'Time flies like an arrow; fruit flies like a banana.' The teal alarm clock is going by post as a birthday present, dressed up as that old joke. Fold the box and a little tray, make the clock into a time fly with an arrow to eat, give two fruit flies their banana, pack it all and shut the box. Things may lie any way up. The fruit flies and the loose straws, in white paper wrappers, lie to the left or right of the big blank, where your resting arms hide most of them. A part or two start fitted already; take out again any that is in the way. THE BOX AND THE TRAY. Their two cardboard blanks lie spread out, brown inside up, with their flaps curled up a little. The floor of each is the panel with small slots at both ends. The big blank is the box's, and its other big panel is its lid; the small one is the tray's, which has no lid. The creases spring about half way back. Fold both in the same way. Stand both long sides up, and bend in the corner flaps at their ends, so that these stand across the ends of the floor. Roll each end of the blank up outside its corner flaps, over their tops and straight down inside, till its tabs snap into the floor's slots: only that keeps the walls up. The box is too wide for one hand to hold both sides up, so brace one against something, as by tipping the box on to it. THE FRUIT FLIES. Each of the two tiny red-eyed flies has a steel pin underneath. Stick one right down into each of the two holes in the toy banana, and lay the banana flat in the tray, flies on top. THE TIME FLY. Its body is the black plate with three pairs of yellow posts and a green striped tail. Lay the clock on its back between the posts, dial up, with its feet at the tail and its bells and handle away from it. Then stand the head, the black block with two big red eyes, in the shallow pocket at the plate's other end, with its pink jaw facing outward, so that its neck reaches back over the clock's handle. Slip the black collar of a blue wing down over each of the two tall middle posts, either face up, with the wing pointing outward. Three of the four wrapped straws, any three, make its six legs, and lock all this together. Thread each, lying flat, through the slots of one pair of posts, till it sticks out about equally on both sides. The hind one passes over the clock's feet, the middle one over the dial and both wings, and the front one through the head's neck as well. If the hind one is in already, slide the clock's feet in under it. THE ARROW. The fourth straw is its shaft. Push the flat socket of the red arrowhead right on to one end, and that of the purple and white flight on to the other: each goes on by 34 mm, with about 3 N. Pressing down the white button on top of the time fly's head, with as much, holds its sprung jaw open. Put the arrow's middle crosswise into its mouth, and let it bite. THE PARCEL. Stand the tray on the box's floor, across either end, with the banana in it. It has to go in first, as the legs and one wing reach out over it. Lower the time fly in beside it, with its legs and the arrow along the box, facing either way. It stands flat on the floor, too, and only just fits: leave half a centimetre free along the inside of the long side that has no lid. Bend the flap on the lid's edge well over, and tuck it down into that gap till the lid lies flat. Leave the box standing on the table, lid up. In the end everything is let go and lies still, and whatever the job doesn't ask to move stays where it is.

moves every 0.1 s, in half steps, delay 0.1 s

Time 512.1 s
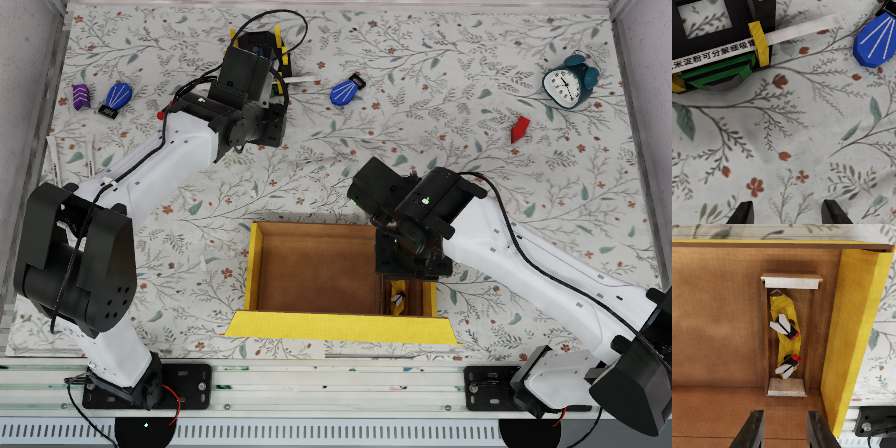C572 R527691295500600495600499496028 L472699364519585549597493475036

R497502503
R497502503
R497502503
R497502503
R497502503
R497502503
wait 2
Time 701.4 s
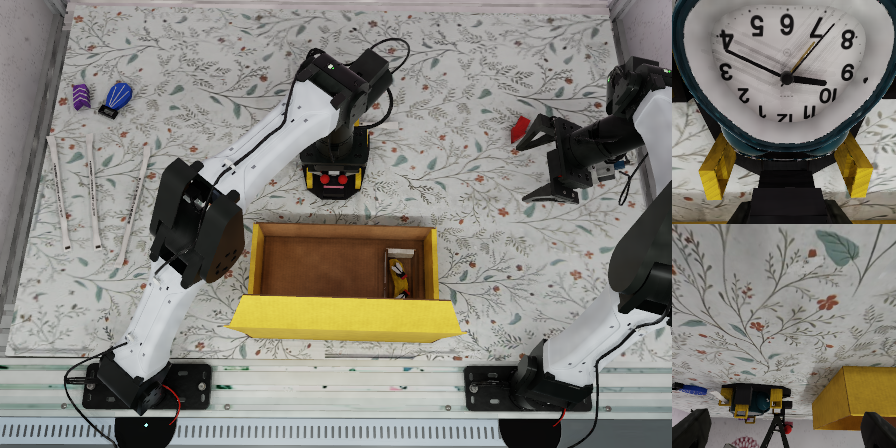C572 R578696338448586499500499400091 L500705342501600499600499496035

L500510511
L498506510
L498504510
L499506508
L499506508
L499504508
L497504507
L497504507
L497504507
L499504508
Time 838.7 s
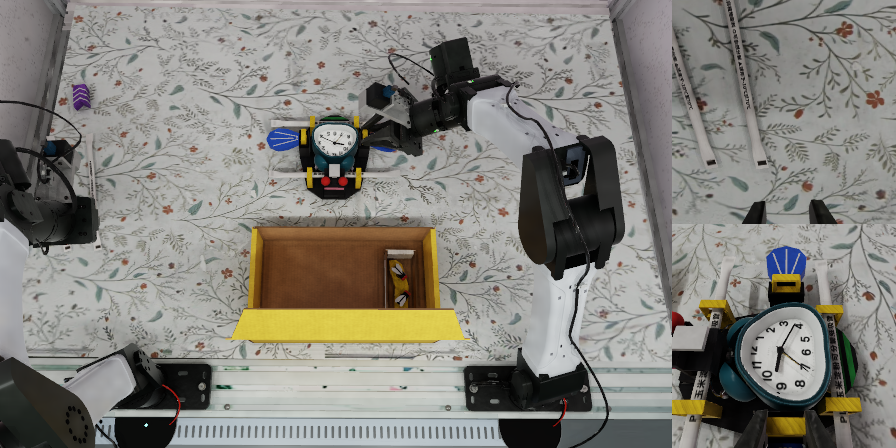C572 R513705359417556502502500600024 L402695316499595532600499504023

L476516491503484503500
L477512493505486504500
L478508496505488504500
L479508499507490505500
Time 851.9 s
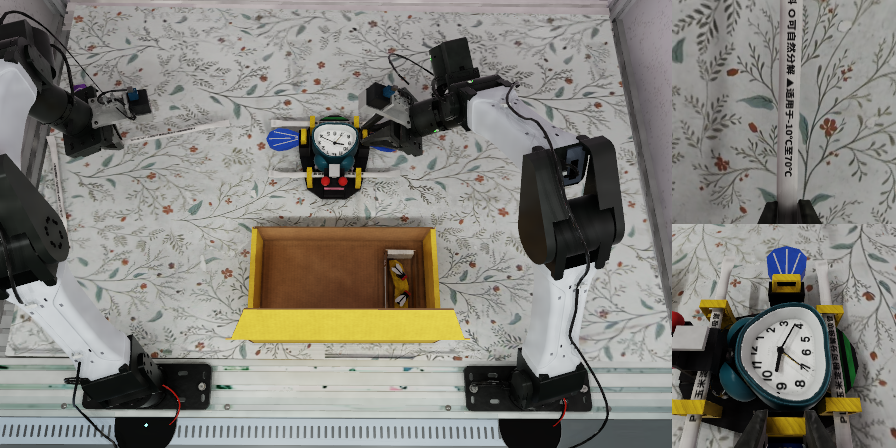C572 R513705359417556502502500600024 L409701354526596509522503403010

L548532503497544486500
L563528498494530487500
L573512504496518488500
L559498503500510489500
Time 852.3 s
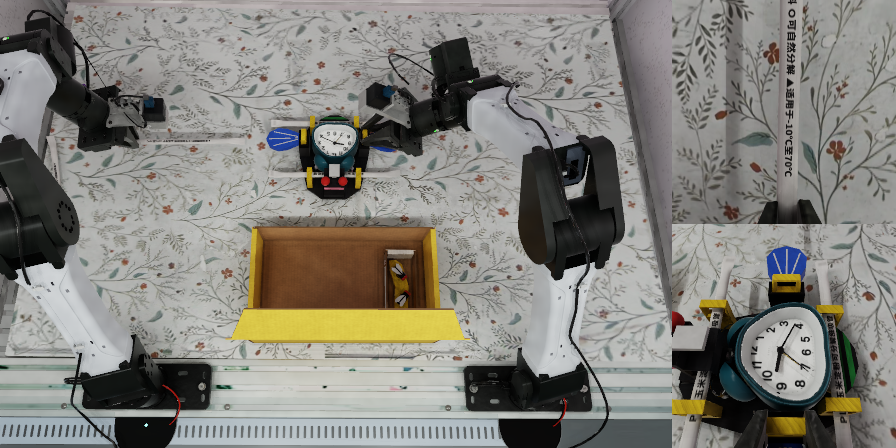C572 R513705359417556502502500600024 L415705357529596502503502400010

L555494506500504489500
L550494504497500490500
L549494501495498490500
L539494498495498490500
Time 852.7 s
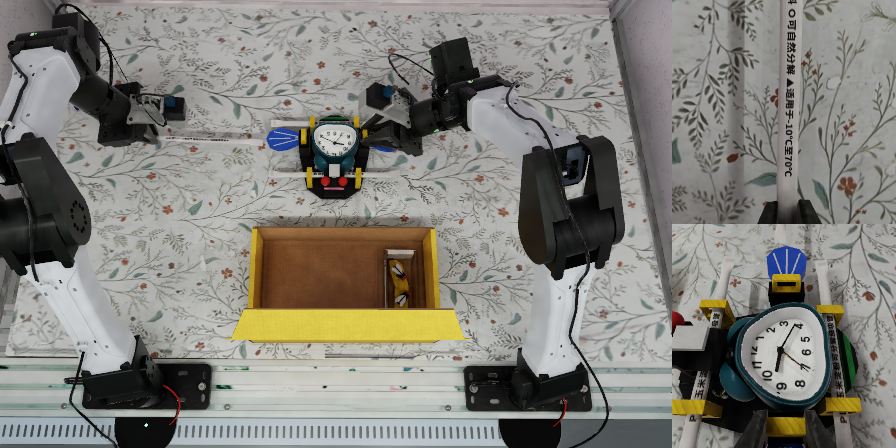C572 R513705359417556502502500600024 L422705359530595503498503400010

L537494499495498490500
L542494501495498490500
L549494501495500490500
L552494503496500488500
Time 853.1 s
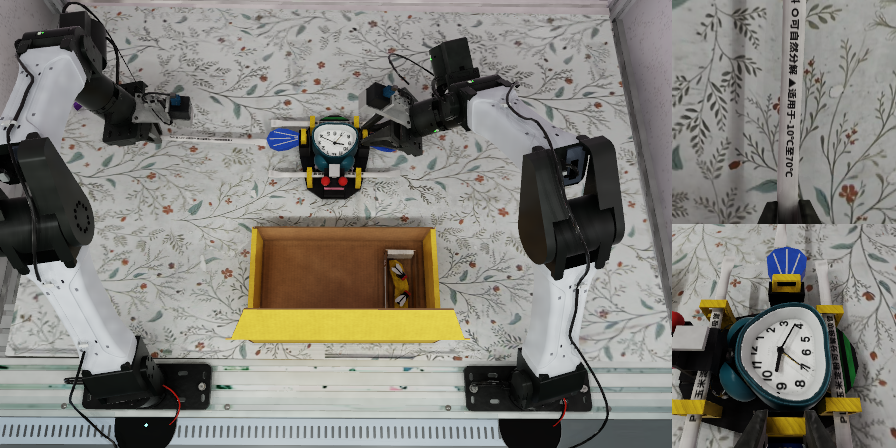C572 R513705359417556502502500600024 L423705359529596503499503400010

L557492502497502486500
L563492503495502485500
L568492502496504483500
L568492500496504481500
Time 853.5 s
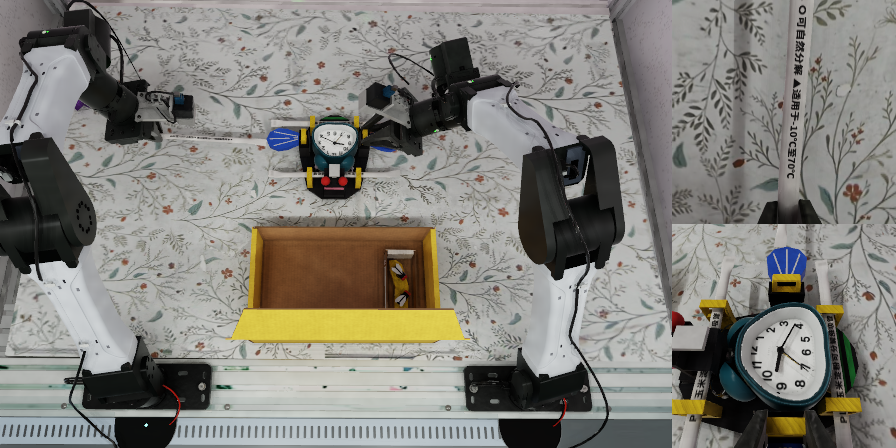C572 R513705360417556502502500600024 L423706360525597503500504400010

L567494498495504479500
L566494495495504479500
L564494494493504478500
L564494494493504478500
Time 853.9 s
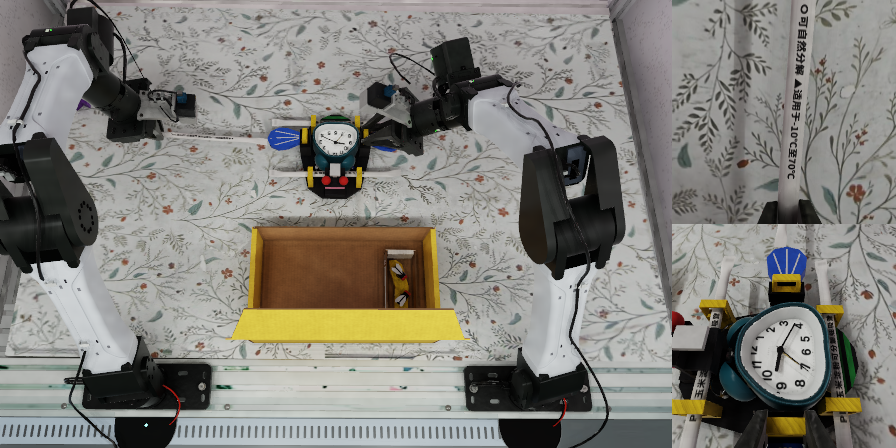C572 R513705360417556502502500600024 L423705361524597504500504400010

L564494494493504478500
L564494494495504479500
L564492494495504479500
L564492494495504479500
L564492494496504477500
L564492494496504477500
L564492494496504477500
L564492494494504476500
L564492494494504476500
L562492496496504477500
L500500500500500500500
hold
L504500500
L505500498
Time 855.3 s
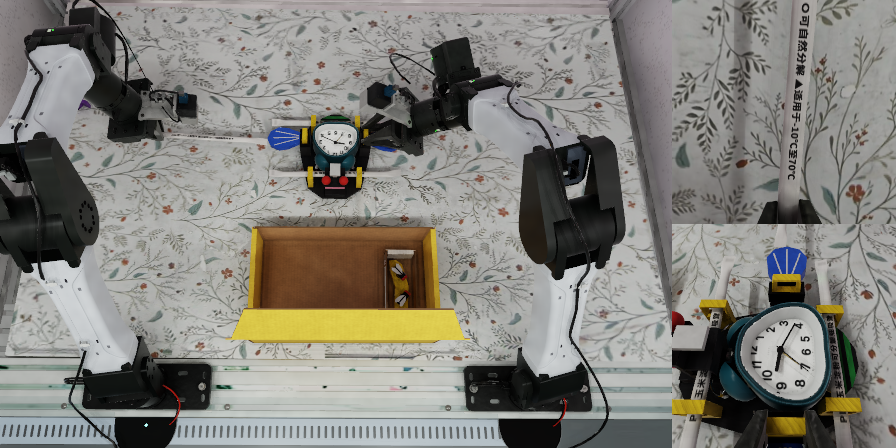C572 R513705360417556502503500600024 L423706361523597503500503400010

L505500498
L505500498
L505500498
L505500498
L505500498
L505500498
L505500498
L505500498
L505500498
L504498500
L504500500
L504500500
hold
L504498500
L504500500
L504500500
L504498500
L504500500
L504500500
L503500499
L500500500500500500500
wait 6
L513498499500500496500
L524496498497502490500
L531496497498502489500
L537494497497502486500
L543494495496504483500
L549494495496504481500
L553492495495504479500
L560490495496504477500
L562490496497504475500
L562490496497506475500
L562490496497506475500
L562490496497506475500
L562490496497506475500
L562490496497506475500
L561490497497506475500
L561488497497506475500
L561488497497506475500
L561488497498506476500
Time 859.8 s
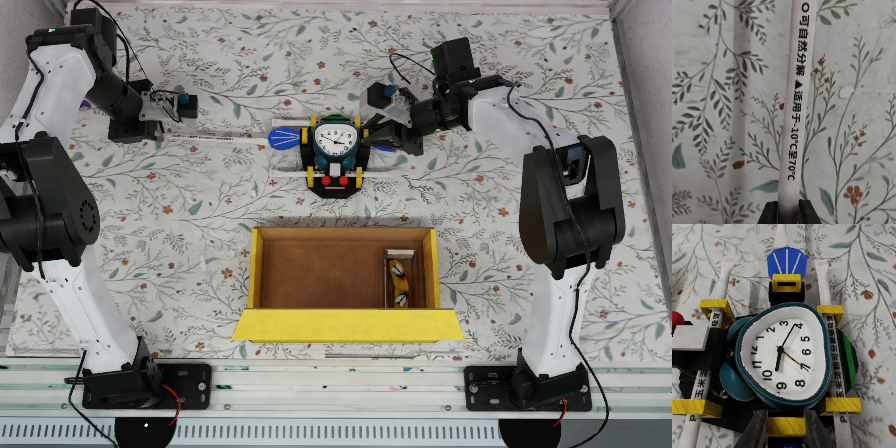C572 R513705360417556502503500600024 L424706360523597502501502400010

L562488496498506476500
L561488497498506476500
L561488497498506476500
L561488497498506476500
L500500500500500500500
hold
hold
L504500500
L504500500
L504500500
L504500500
L504500500
L504500500
L504500500
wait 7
L500500500
hold
hold
hold
hold
hold
hold
L485500501
L472500500500500500500
L472500500
L464498499
L457496501
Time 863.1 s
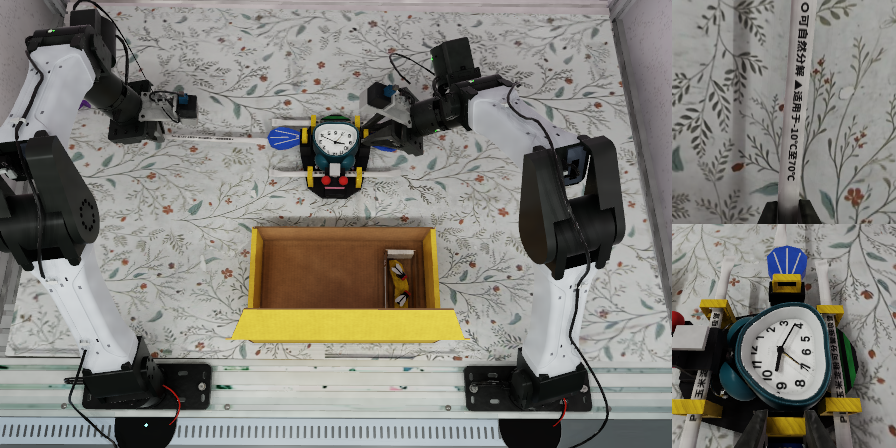C572 R513705360417556502503500600024 L423707360525597502500502400010

L451494501
L455494500
L461484496498502495500
R504500501 L462472492497504484500
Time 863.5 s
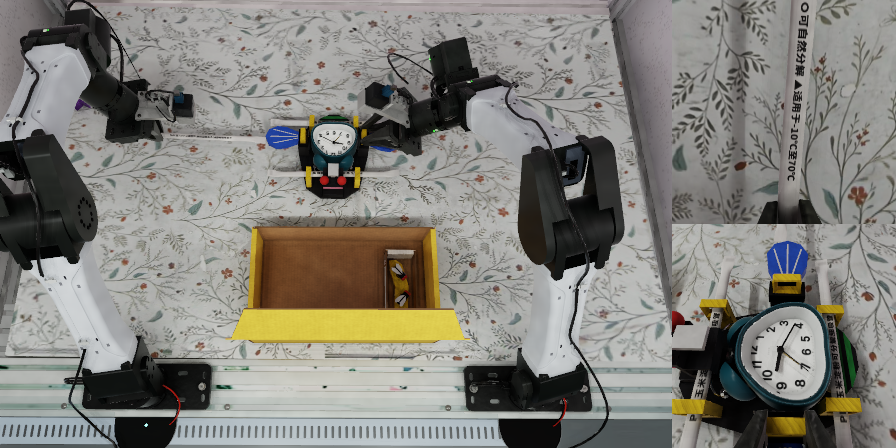C572 R513705360417556502503500600024 L423707361527596502499503400010

R506500502 L462476492497504486500
R506498502 L464484488496502494500
R506498502 L465494485495500502500
R506498502 L464500487495500507500
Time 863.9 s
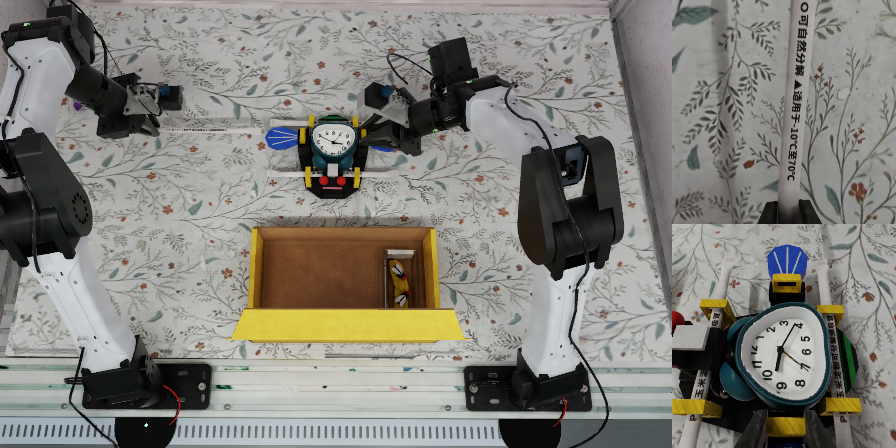C572 R513705360417556502502500600024 L423703361537593502498503400010

R506498502 L461500490496500509500
R506498502 L460500491496500511500
R507498503 L460502491496498511500
R507498503 L460502493498498512500
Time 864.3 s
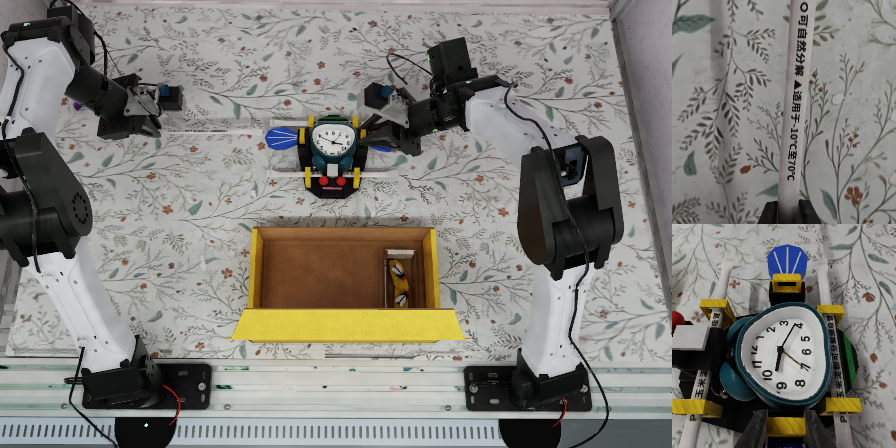C572 R512705360417556502502500600024 L423703361539592501497503400010

R507498503 L460500493498498512500
R506498502 L460500493498498512500
R507498503 L460500493498498512500
R506498502 L458500493498498512500
R506498502 L458500493498498512500
R506498502 L462500494498498512500
R506500502 L464502495498498512500
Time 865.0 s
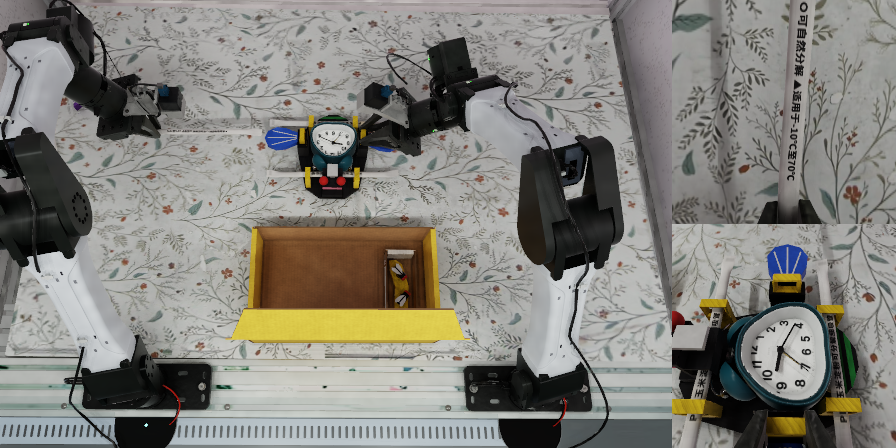C572 R512705360417556502502500600024 L423703361539592501497502400010

R506498502 L464500495498498512500
R506498502 L464502495498498512500
R506498502 L464500495498498512500
R506500502 L464502495498498512500
R506498502 L464502495498498512500
R506500502 L464502495498498512500
R506498502 L464502495498498512500
R506498502 L463502497498498512500
R506500502 L467502496498498512500
R506498502 L478502496499500508500
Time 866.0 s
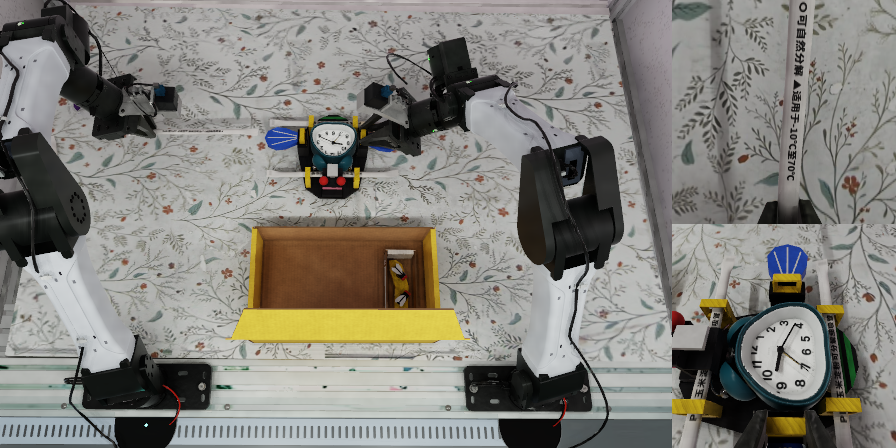C572 R512705360417556502502500600024 L420703361537593501498502400010

R506498502 L487504495497500507500
R506498502 L489502496498500506500
R506500502 L489502496
R506498502 L491502496
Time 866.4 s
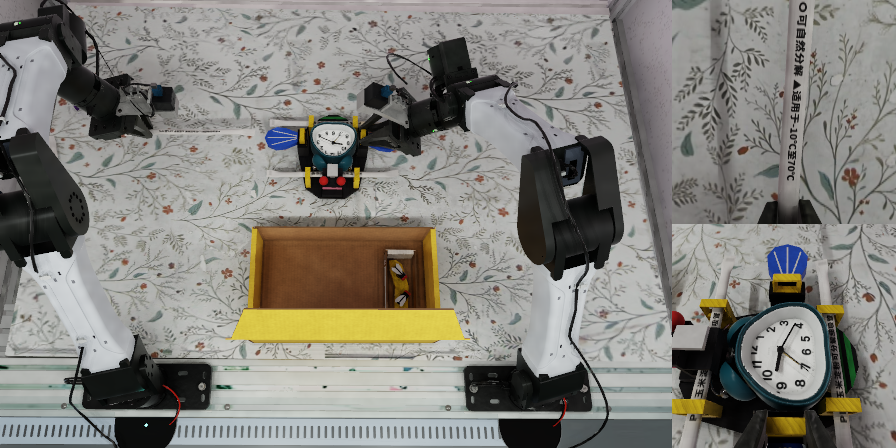C572 R512705360417556502502500600024 L420703360536593501498502400010

R506498502 L491502496
R506500502 L491502496
R506498502 L491502496
R506498502 L491502496
R506500502 L491502496
R506498502 L493502497
R506498502 L493502497
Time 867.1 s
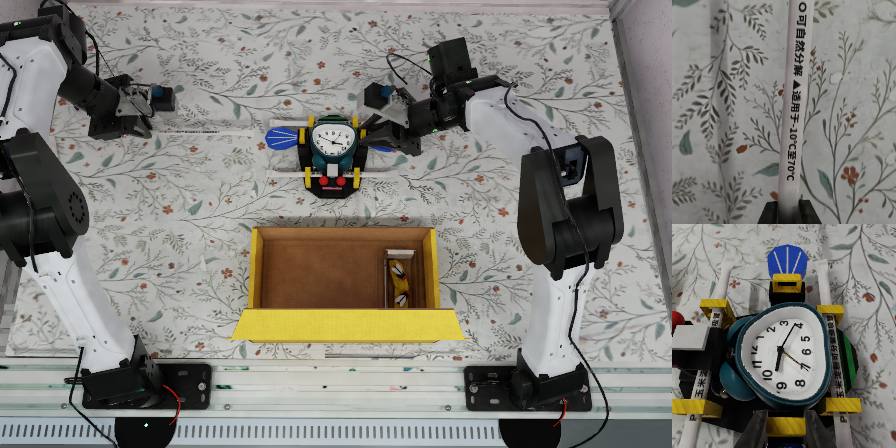C572 R512705360417556502502500600024 L419703360535594501498502400010

R506500502 L493502497
R506498502 L493502497
R506498502 L493502497
R506498502 L493502497
R506500502 L513504501
R506500502 L530506501
R506498502 L530506501
R504498501 L538506502501500503500
R504498501 L535504503
R504498501 L533502504
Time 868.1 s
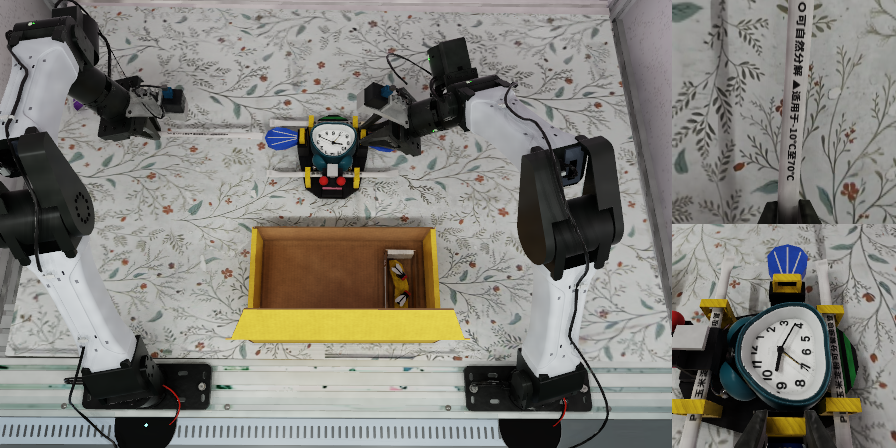C572 R512705360417556502502500600024 L423705360535594499497500400010

R504500501 L524494505
R504498501 L519490505506496502500
L517488506506496502500
L519488505506498502500
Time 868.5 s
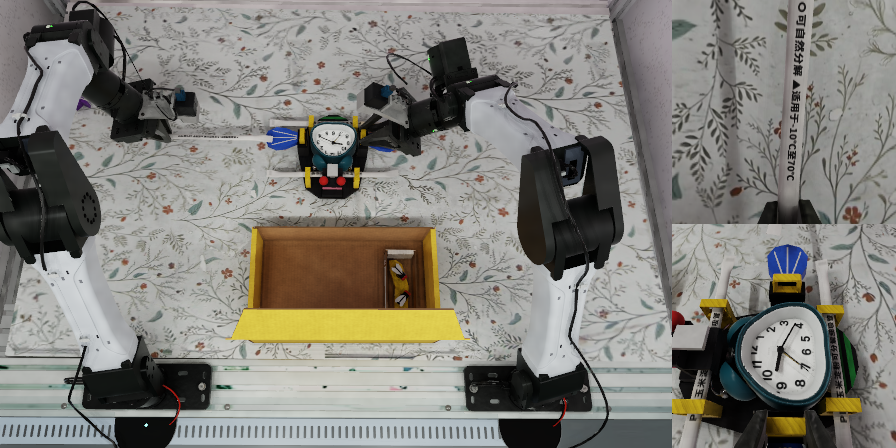C572 R512705360417556502502500600024 L427706360535594498496499400010

L524486505506498502500
L524486505506498502500
L522486504506498502500
L514486503506496502500
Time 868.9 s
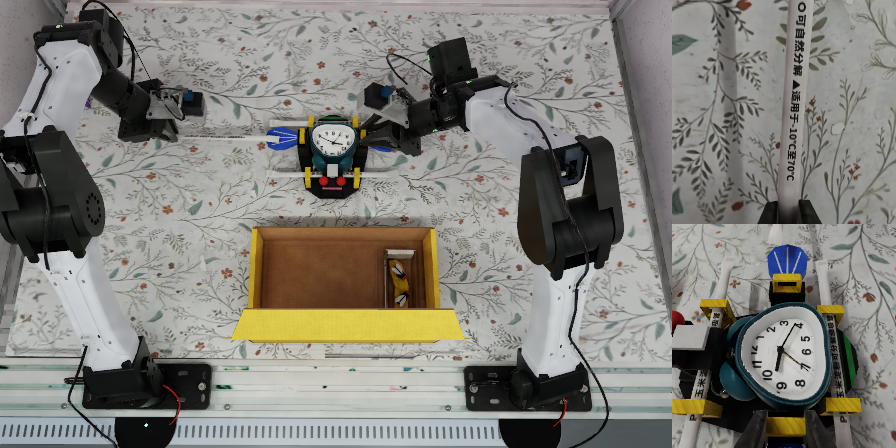C572 R512705359417556502502500600024 L430707360535594498496499400010

L507486503506496502500
L506484502506496502500
L505482504506498502500
L503482503506498502500
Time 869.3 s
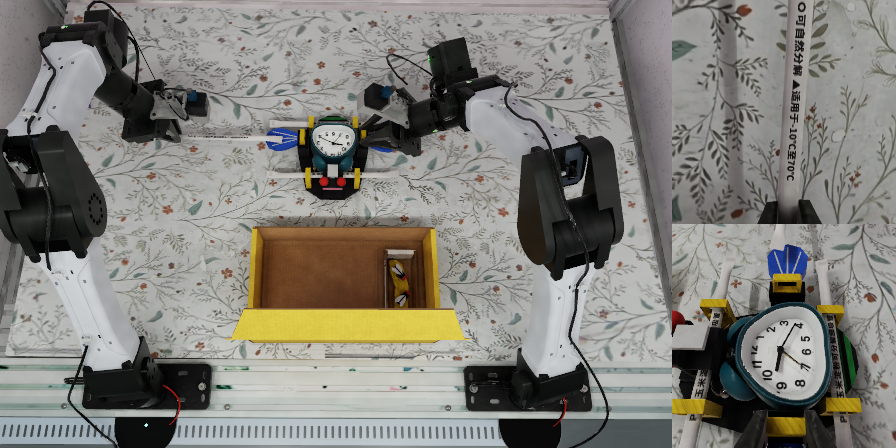C572 R512705359417556501502500600024 L431707360535594497496499400010

L503482503506498502500
L503482503506498502500
L503482503506498502500
L505482504506498502500
L503482503506498502500
L503484503506498502500
L501486503
L501490503
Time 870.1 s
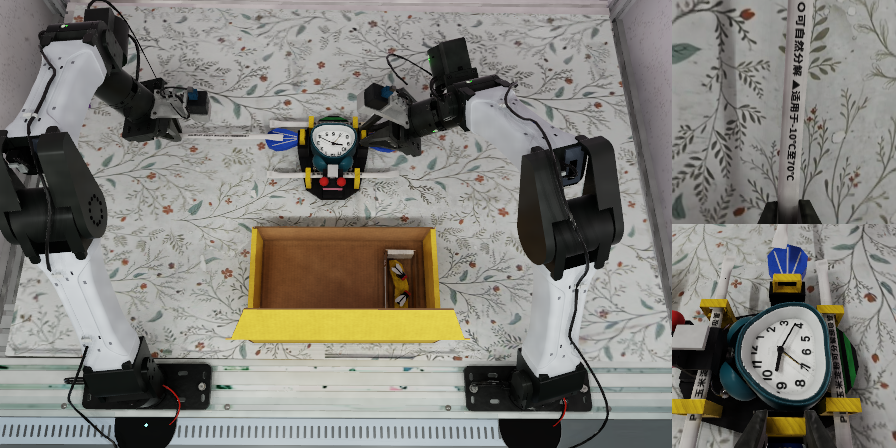C572 R512705359417556501502500600024 L431706361534594498497499400010

L502490501
L502490501
L502490501
L502490501
L501490503
L501490503
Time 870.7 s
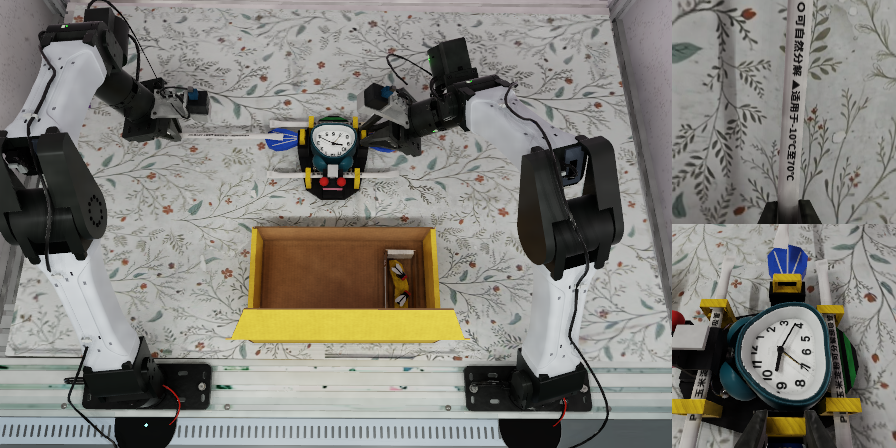C572 R512705359417556501502500600024 L431706360534594499497500400010

L499492502
L499494502
L499494502
L499494502
L499492502
L499494502
L499494502
L500494500
L500496500
L500496500
L500496500
L502496501
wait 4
L502498501500496511500
L504500500500490523500
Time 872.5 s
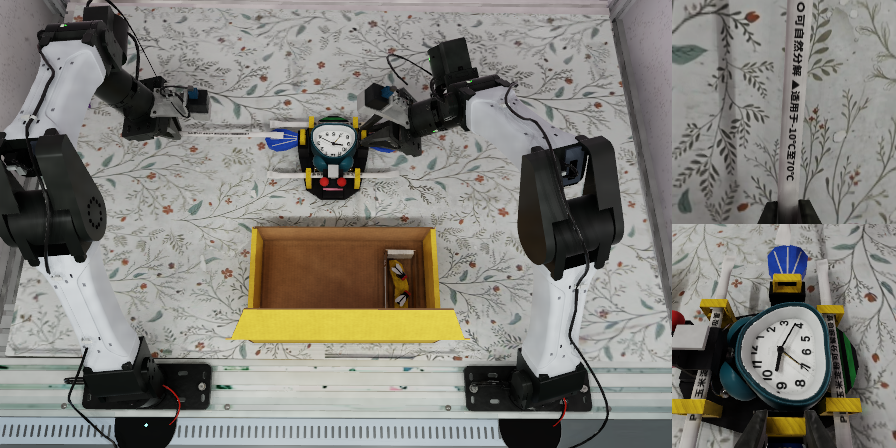C572 R513705359417556501502500600024 L431705361533594500498501400010

L504500500499490521500
L501500503499492513500
L492502505500494506500
L488504504
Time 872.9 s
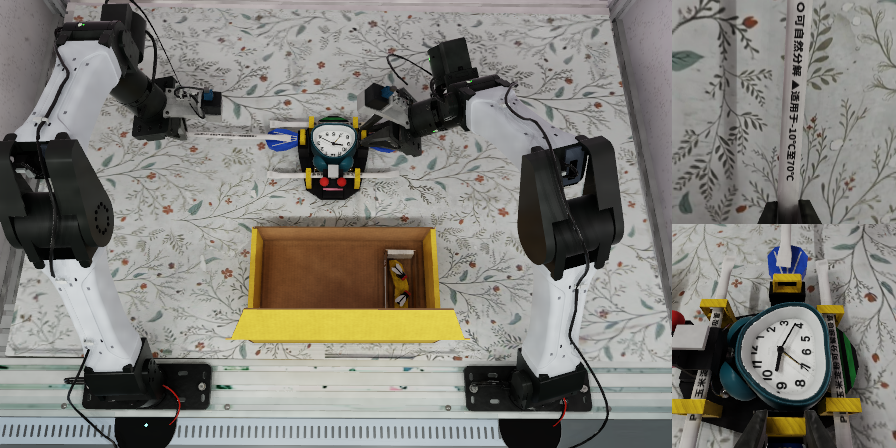C572 R513705359417556501502500600024 L434705360526597500499500400010

L488502504
L490502505
L490502503
L490502503
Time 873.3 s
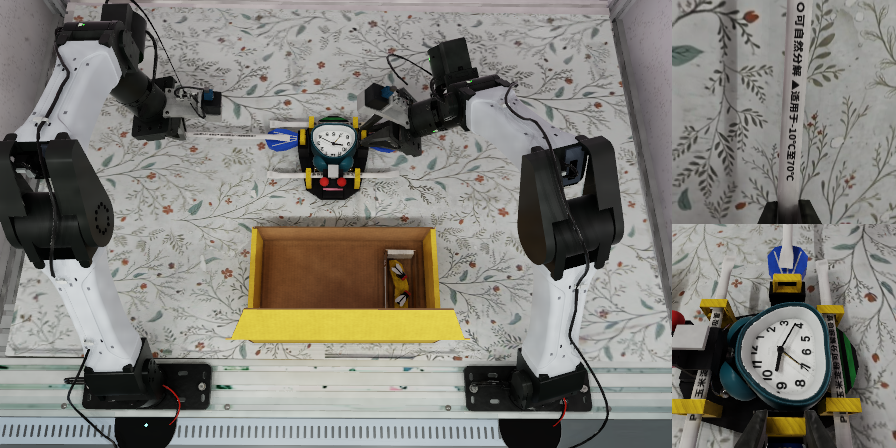C572 R513705359417556501502500600024 L434705360525597500500500400010

L492502503
L492502503
L492502503
L492502503
L492502503
L492502503
L492502503
L497502503
L501502503
L508502501500496500500
L513502501
L511502498
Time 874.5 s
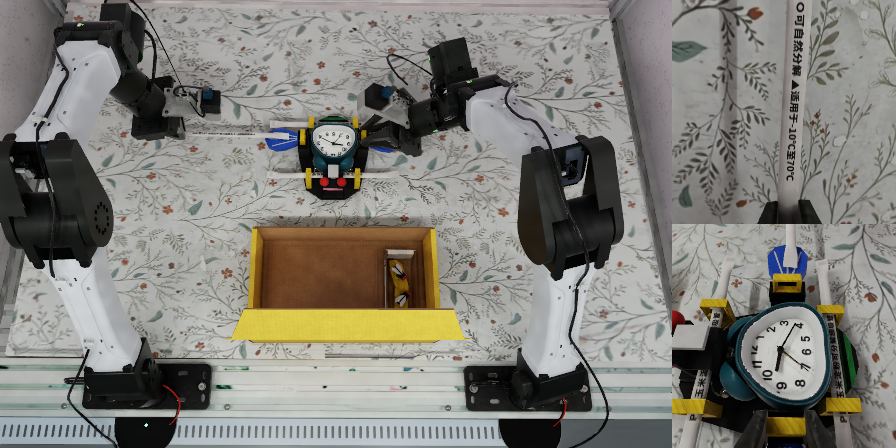C572 R513705359417556501502500600024 L433705361524597501502500400010

L507502498
L508500497
L507500498
L508500497
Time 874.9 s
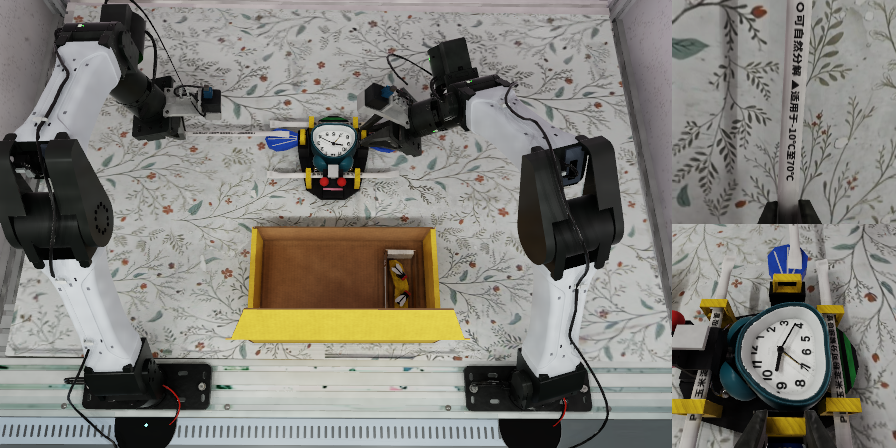C572 R513705359417556501502500600024 L433705361524597501504500400010

L507498498
L508498497
L507498498
L507498498
L508498497
L507498498
L507498498
L508498497
L510498497502504501500
L511498498502508501500
L510498497502508501500
L509498499502508501500
L507498498502506501500
L507498498502506501500
L507498498502506501500
L507498498502506501500
L507498498502506501500
L507498498500506500500
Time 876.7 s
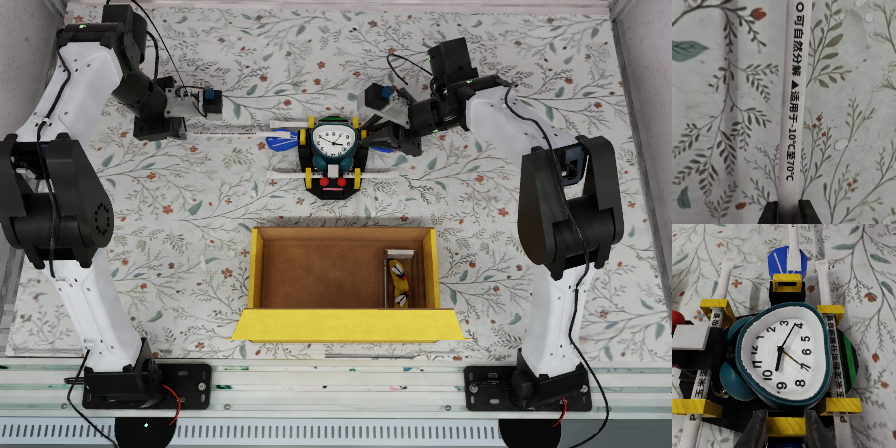C572 R513705359417556501502500600024 L434705361524597501503501400010

L505498498
hold
hold
hold
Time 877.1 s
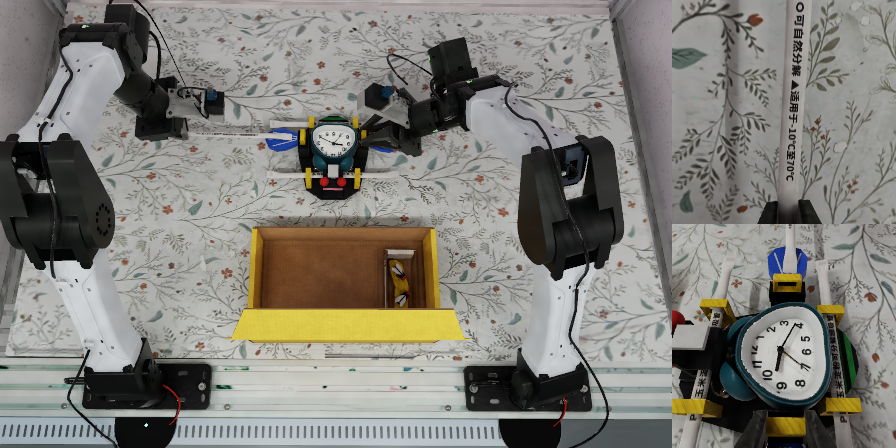C572 R513705359417556501502500600024 L435705361524597501501501400010

L507500498
L513500499
L511500498
L515500499
L517500500
L513500499
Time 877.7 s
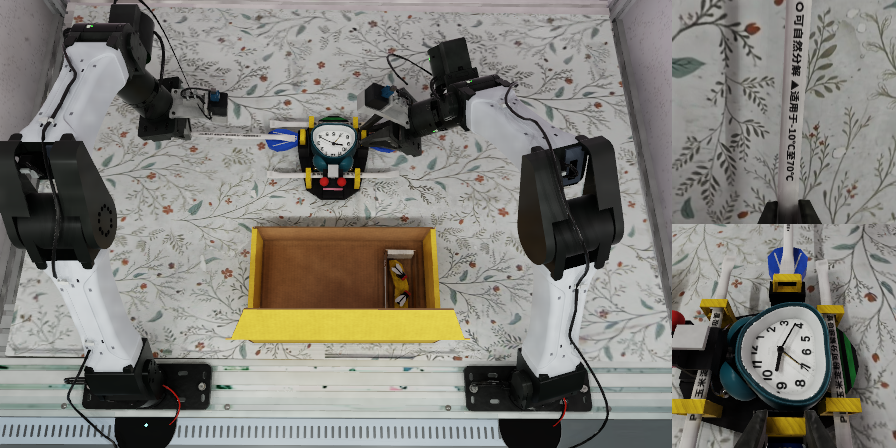C572 R513705359417556501502500600024 L436705360524597501500501400010

L515500499
L517500500
L513500501
L508500501
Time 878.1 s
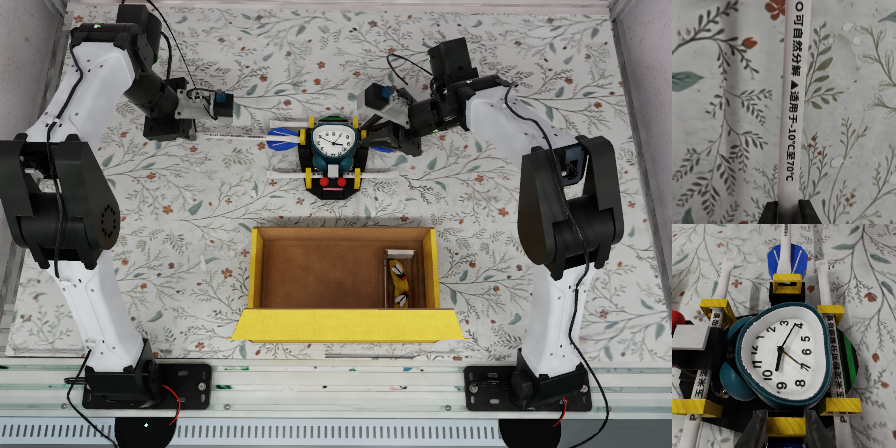C572 R513704359417556501502500600024 L438705360524597501498501400010

L506500502
L506500502
L506500502
L506500502
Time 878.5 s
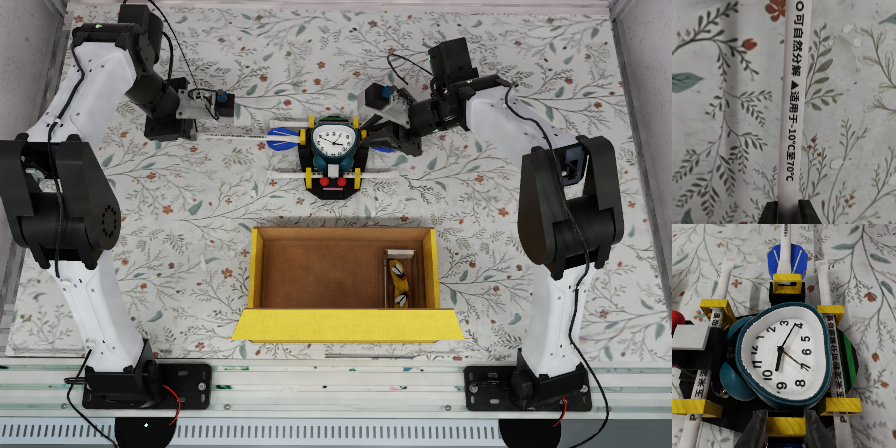C572 R513704359417556501502500600024 L439705360523597501499501400010

L506500502
L504500501
hold
hold
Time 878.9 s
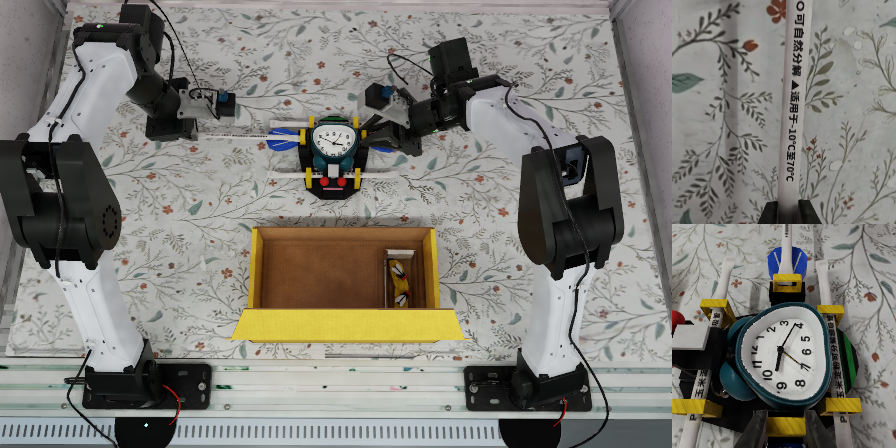C572 R513704359417556501502500600024 L439705360523597500500500400010

hold
L518498503
L533498502
L545498500
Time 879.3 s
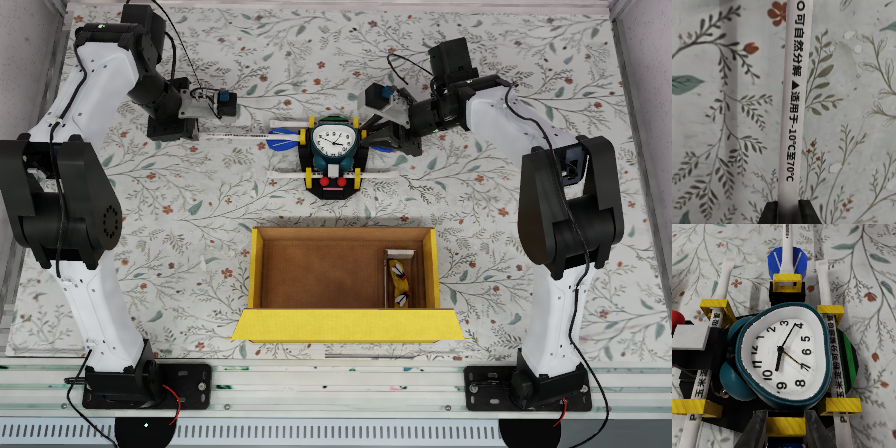C572 R513704359417556501502500600024 L440705360523597500501500400010

L549498501
L544498502
L542498501
L542498503
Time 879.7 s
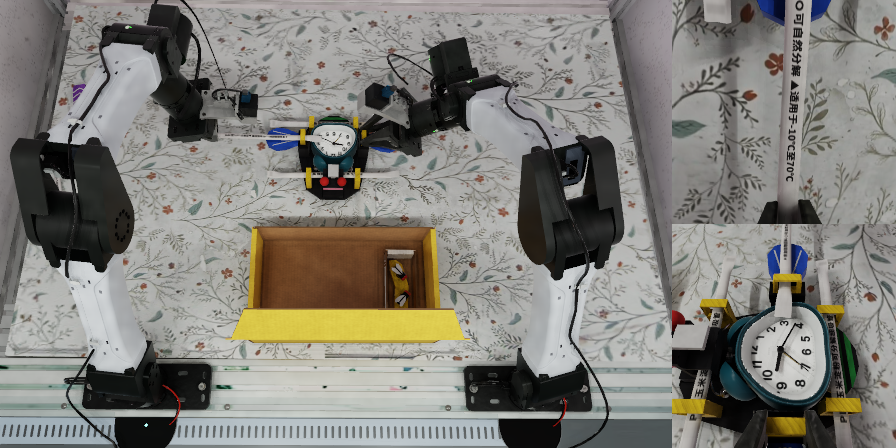C572 R513704359417556501502500600024 L449705360523597500500500400010

L544498504
L528498506
L525498507
L523500507
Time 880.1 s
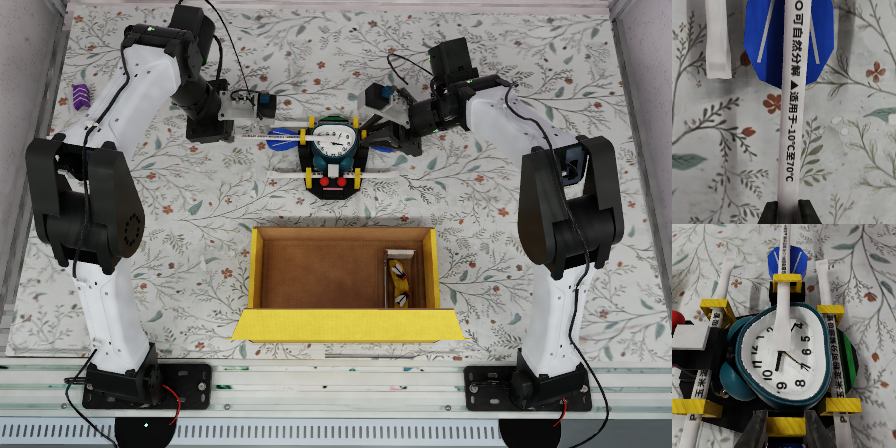C572 R513704359417556501502500600024 L455705359524597501500501400010

L523502507
L519502507
L516504508
L518504509
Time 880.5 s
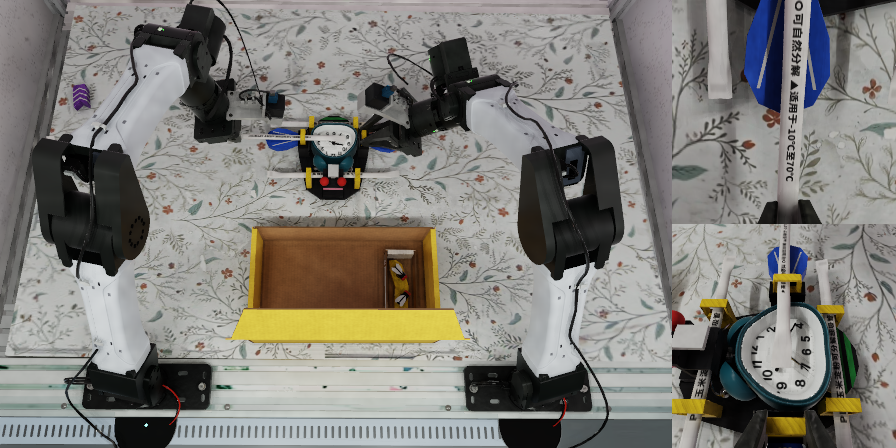C572 R513704359417556501502500600024 L458704359523597501501501400010

L521506508
L523506507
L523508507
L519510507
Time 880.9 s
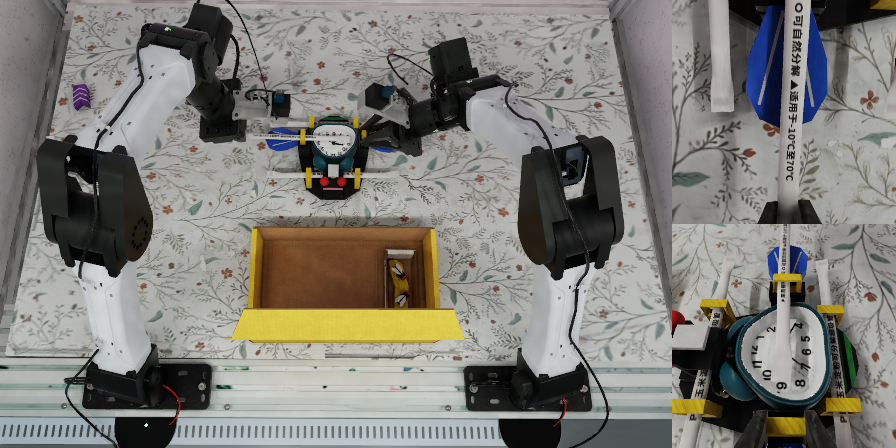C572 R513704359417556501502500600024 L461704359523597502501501400010

L514510508
L509514505
L506514507
L506514507
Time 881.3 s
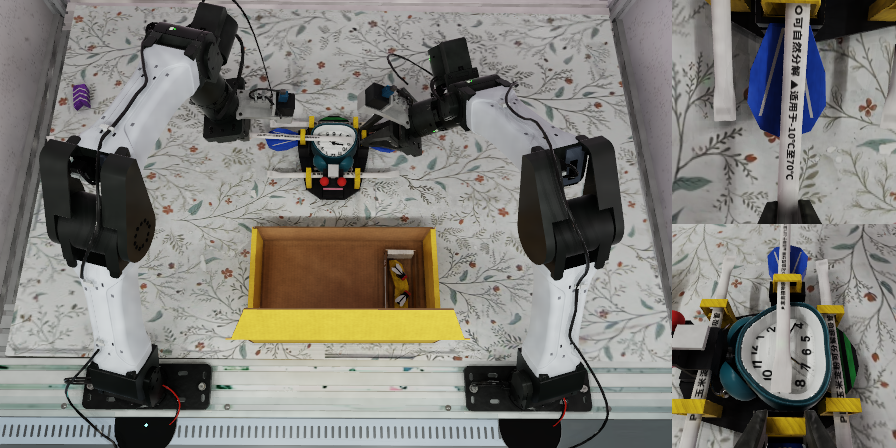C572 R513704359417556501502500600024 L462703359523597502501502400010

L504514506
L504514506
L504514506
L504514506
L504514506
L504514506
L501514503
L498512499
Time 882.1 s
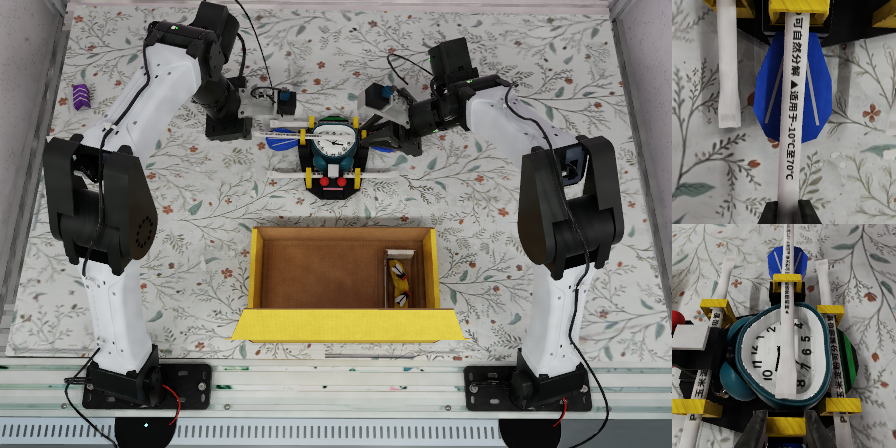C572 R513704359417556501502500600024 L463704360524597502501501400010

L498508499
L496508499
L496508500
L496508500
L496508500
L496508499
L496510499
L496508499
L496508499
L496508499
L503508499
L511508498
L518508498
L522506500
L522506498
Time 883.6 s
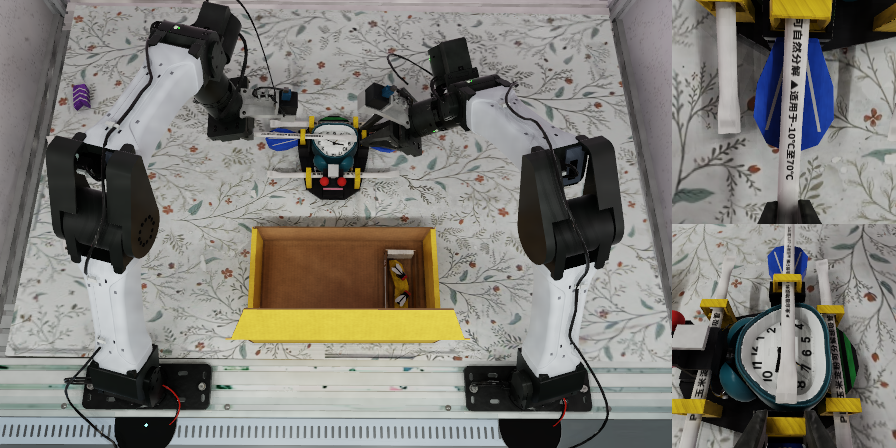C572 R513704359417556501502500600024 L464704360524597501501501400010

L522506498
L523504496
L527504497
L527504497
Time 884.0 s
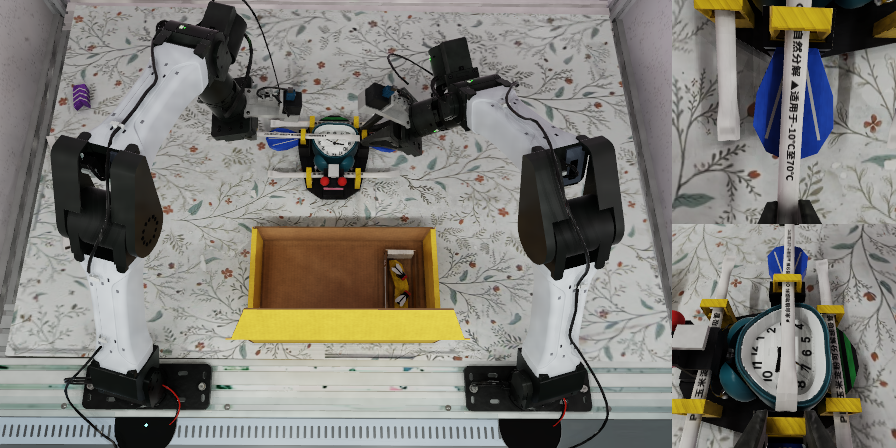C572 R513705359417556501502500600024 L465704360523597501501501400010

L524504498
L522504498
L522504498
L522504498
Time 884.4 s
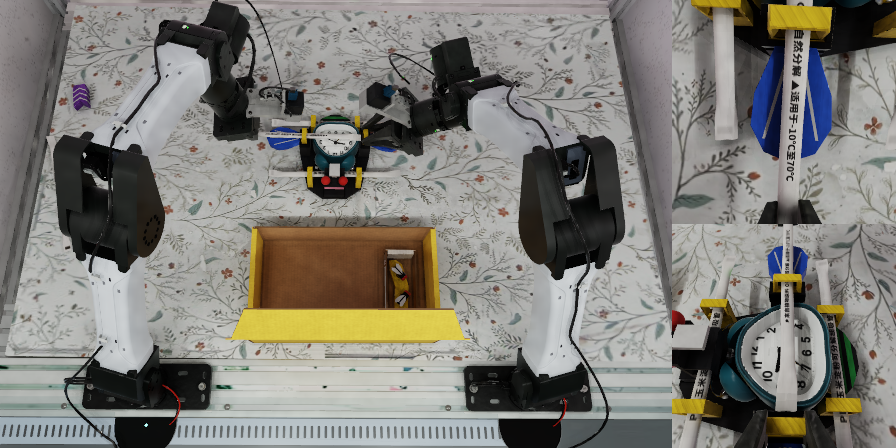C572 R513705360417556502502500600024 L465704360522597501502500400010

L522504498
L522502498
L522502498
L520502497
L522502498
L520502497
L520502497
L520502497
L520502497500504494500
L520502497502504494500
L520502497502506494500
L520502497502506494500
L520502497502506494500
L520502497502508494500
L520502497502506494500
L520502497500502494500
L520502497
L520502497500500494500
L520502497
L520502497500498494500
L520502497500500494500
L520502497500500494500
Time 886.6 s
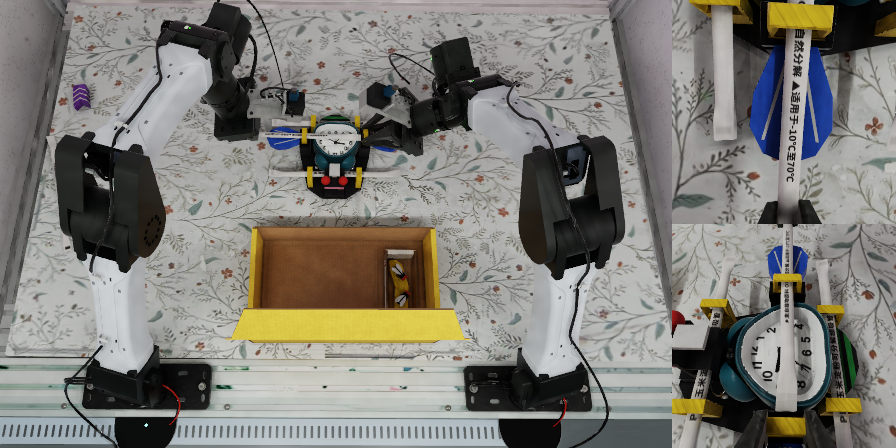C572 R513705360417556502502500600024 L465705360521598501502500400010

L520500499500502494500
L520500499500502494500
L520500499500504494500
L520500499500504494500
L520500499500504494500
L520500499500504494500
L520500499500504494500
L520500499500504494500
L520500499502504494500
L518500498500504494500
L518500498500502494500
L518500498502502494500
L518500498500502494500
L518500498500504494500
L518500498502504494500
L518500498502504494500
L518500498500502494500
L509500499500502494500
L498500499500502494500
L489500500500502494500
L483500500500502494500
L475500499500502494500
L467500498500502494500
